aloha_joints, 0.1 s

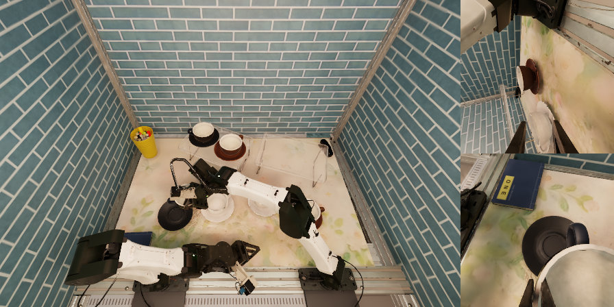R joints 58 133 119 -43 -30 -36, 233 227 142, -17 68 -71, 97 24 0, 10. L joints -83 67 19 24 -10 85, 69 -32 123, 28 -87 -41, -12 39 -91, 27. Camera -132 57 892, 65 -1 -76, -1 -100 0
[-1.452, 1.176, 0.325, 0.417, -0.169, 1.489, 0.28, 1.015, 2.313, 2.083, -0.746, -0.526, -0.632, 0.11]

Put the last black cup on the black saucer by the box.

[-1.452, 1.176, 0.325, 0.417, -0.169, 1.489, 0.29, 1.072, 2.429, 2.213, -0.652, -0.496, -0.597, 0.00]
